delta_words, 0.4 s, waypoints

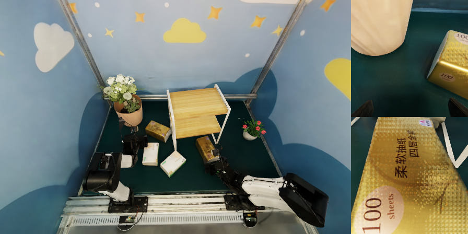R 239 846 349, -21 55 81, 96 -4 28, 91. L -229 823 492, 1 48 88, 100 -4 1, 92. Camera 875, 1 78 63, 100 -2 0

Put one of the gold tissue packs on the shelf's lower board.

R left 6 up 3 away 1 ccw 1 tipleft 2 L right 0
